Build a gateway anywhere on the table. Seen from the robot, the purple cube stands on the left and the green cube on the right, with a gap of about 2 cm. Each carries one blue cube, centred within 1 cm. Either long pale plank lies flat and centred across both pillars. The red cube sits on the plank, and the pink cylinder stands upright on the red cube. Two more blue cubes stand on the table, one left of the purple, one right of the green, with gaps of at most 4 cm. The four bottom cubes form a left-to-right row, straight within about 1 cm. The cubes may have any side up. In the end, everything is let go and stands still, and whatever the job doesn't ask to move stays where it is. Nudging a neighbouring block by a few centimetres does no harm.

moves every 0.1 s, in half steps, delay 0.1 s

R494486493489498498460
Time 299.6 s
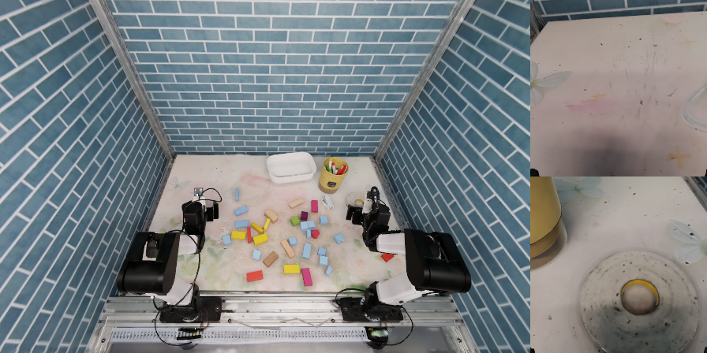C550 R605704378515550585599498483094 L433698381487540591599511509095

R491472486477496497460
R480458474466492495476
R472454465459490493500
R465482442447488491500
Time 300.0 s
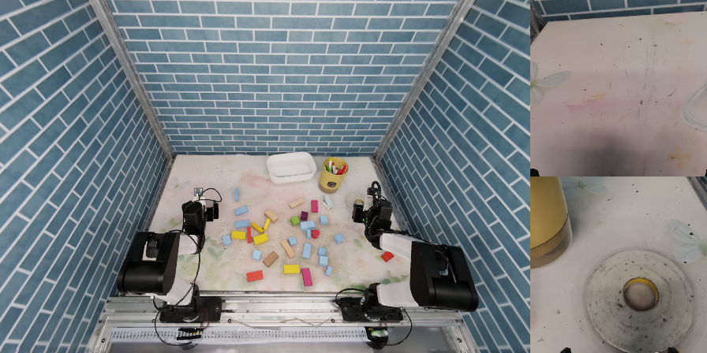C550 R603698377514556582599496486053 L433698381487540591599511509095

R463508426437486492500
R463516418433486492500
R465510416435486492500
R465500416439486493500
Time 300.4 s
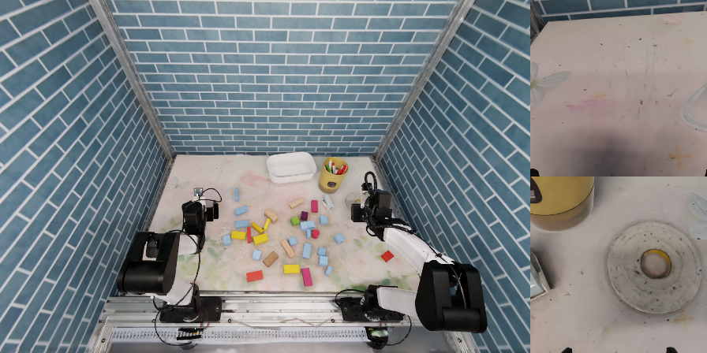C550 R596695369510576564599491496052 L433698381487540591599511509095

R465494416441484495500
R467492415443484494500
R465490416444482496500
R464494414442482497500
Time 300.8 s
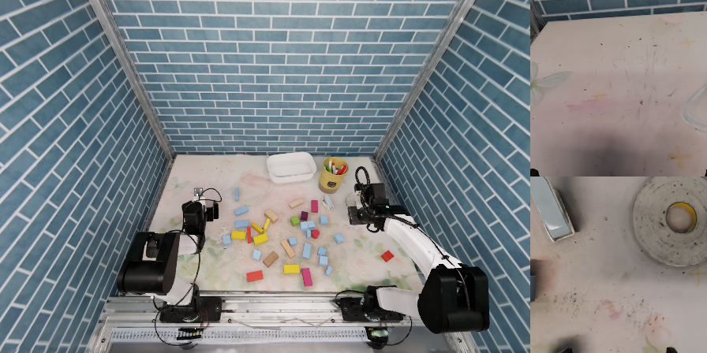C550 R590692360506589545599490507052 L433698381487540591599511509095

R464496414440480499500
R462494414441480501500
R462492412441480503500
R458504421444480504500
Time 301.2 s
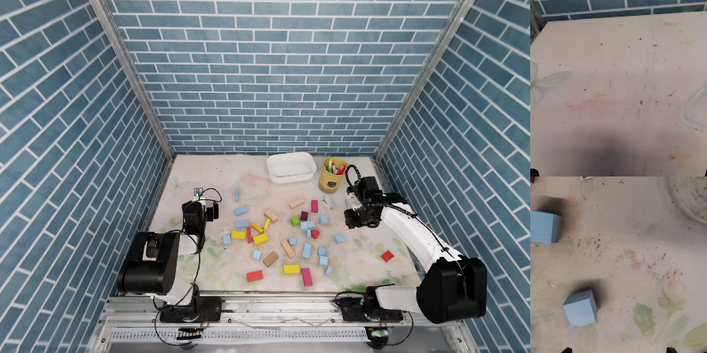C550 R584690351504598521598492518052 L433698381487540591599511509095

R459514433448482505500
R466516448460486505500
R477516468474490504500
R486514485486494503500
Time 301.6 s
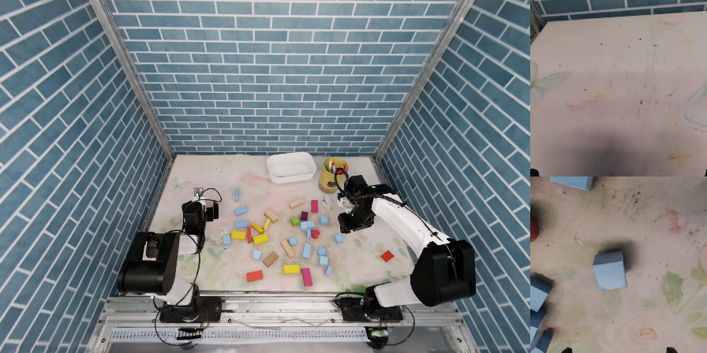C550 R579693345502600504597497525052 L433698381487540591599511509095

R489514496492496502500
R490516500492496502500
R490516500494496501500
R492516500494498501500
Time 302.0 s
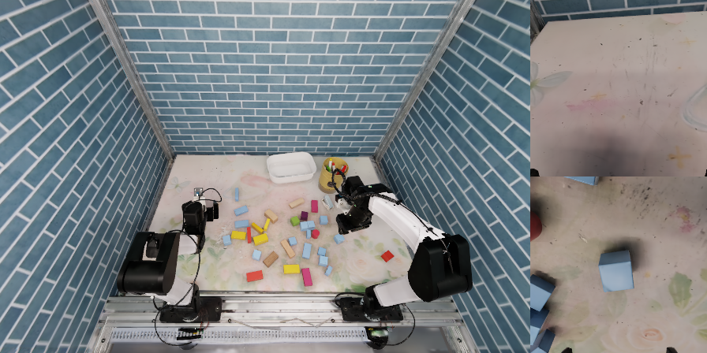C550 R578695345502600501597498526052 L433698381487540591599511509095

R492516500494498501500
R491520498494498501500
R493516495494498501500
R494512491494498501500
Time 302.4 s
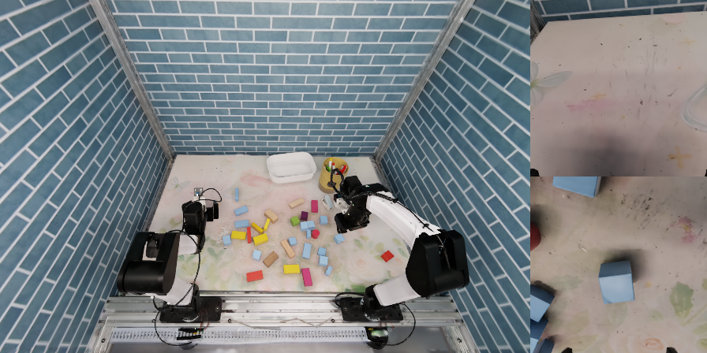C550 R578697347501600502597498526052 L433698381487540591599511509095

R495506489494498501500
R495506487492498502500
R497506486492498502500
R497506486492498502500
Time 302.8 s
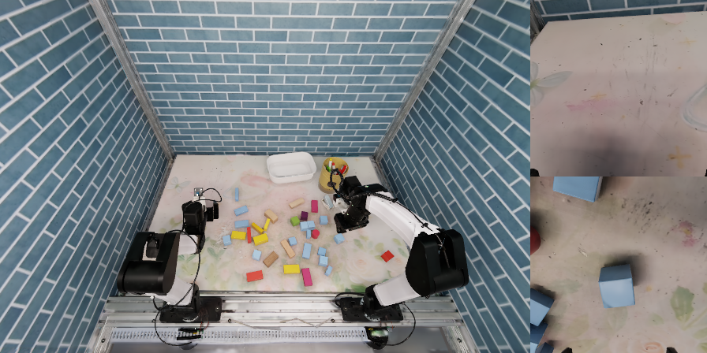C550 R578698348501600502596498526052 L433698381487540591599511509095

R497506486492498502500
R497506486492498502500
R497506486492498502500
R497506486492498500500
R497506486492498500500
R497504486492498500500
R497504486494498499500
R497502486494498501500
R497502486494498501500
R497502486494498499500
R499502488494498499500
R499502486494498499500
R499502488494498499500
R499502488494498499500
R499502488494498499500
R499502488494498499500
R499502486494498499500
R499502488494498499500
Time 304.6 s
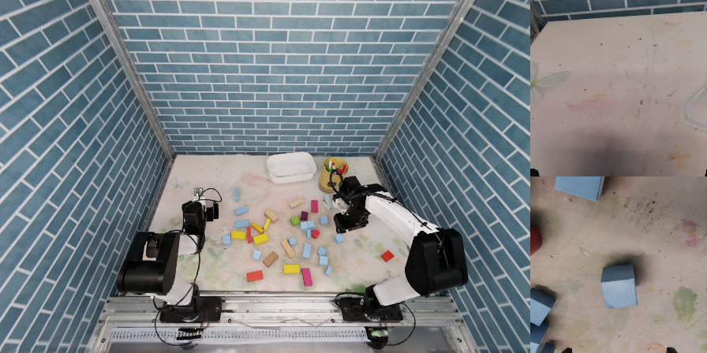C550 R577698347501600501596499526052 L433698381487540591599511509095

R498502490
R498502492
R498502492
R499500494
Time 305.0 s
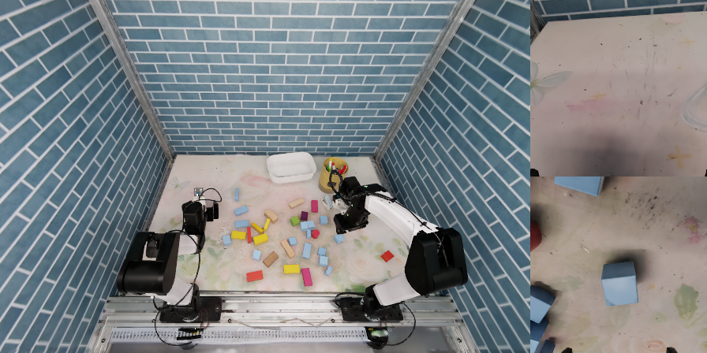C550 R577698347501600500596499527052 L433698381487540591599511509095

R499500494
R500520498498494500505
R499540504498490500505
R499556506498488500500
R498560511500486502500
R499558513502484502500
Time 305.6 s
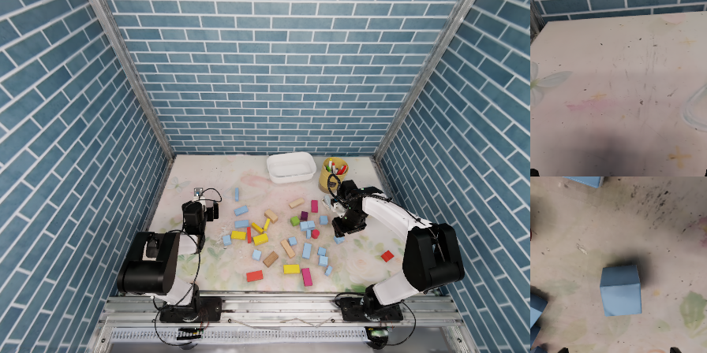C550 R578706346502600497595499531056 L433698381487540591599511509095

R499558515505484503500
R499550513505488503500
R498540511507492503500
R496532511507496503500
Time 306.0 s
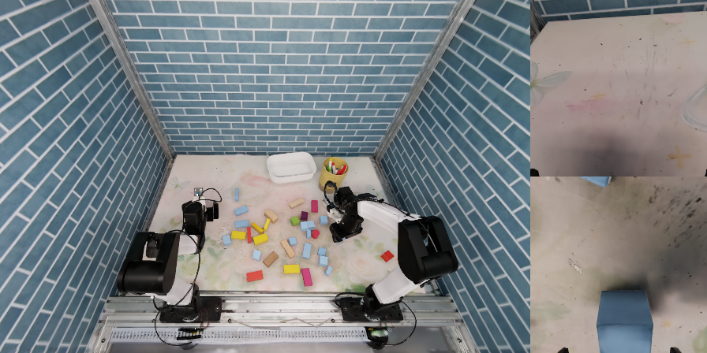C550 R577714345502600496593500537056 L433698381487540591599511509095

R498528511507498503500
R498528509
R499528506
R497518507502500502460
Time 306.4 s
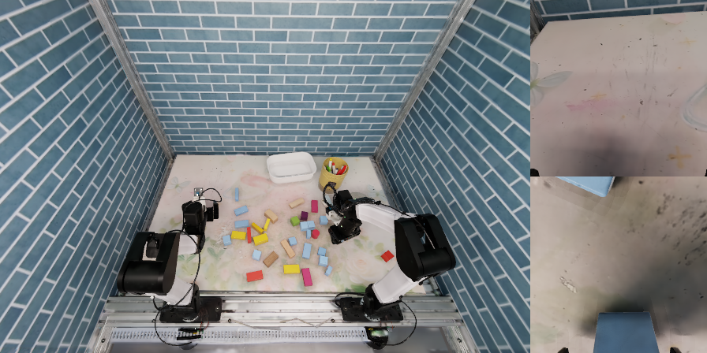C550 R577719346501600498593500538056 L433698381487540591599511509095

R499510506502500502460
R499504506502500502477
R501502504500500502487
R499502504500500502487
